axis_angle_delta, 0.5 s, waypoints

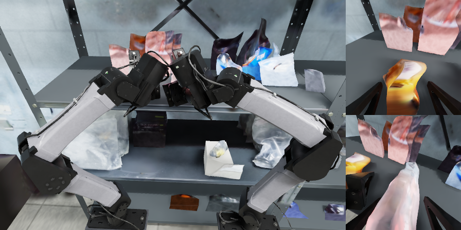R 220 14 425, 91 25 -34, 33 -92 20, 83. L 243 166 408, 90 26 -35, 27 -96 -3, 92. Camera -356 14 727, 81 4 -58, 5 -100 0

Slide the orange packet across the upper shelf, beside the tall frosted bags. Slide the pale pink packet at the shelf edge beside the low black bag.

right position: 0.3 0.3 0.0; rotation: 0.34 0.07 0.94 0.7; gripper: 8.2
left position: 0.2 0.0 0.0; rotation: -0.62 -0.27 0.74 1.2
